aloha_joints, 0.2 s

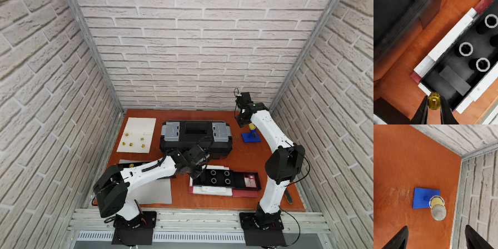R joints 12 111 109 -60 30 -14, 473 -290 222, 49 -40 -77, 17 -83 54, 67. L joints -55 88 63 -39 -3 -6, 215 10 123, 29 -34 -90, -75 -66 1, 15. Camera -118 60 895, 63 0 -78, 1 -100 1
[-0.962, 1.531, 1.096, -0.676, -0.046, -0.106, 0.16, 0.211, 1.936, 1.901, -1.051, 0.520, -0.241, 0.72]

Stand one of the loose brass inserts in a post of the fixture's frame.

[-1.032, 1.633, 1.204, -0.644, -0.093, -0.165, 0.09, 0.211, 1.936, 1.901, -1.051, 0.520, -0.241, 0.71]
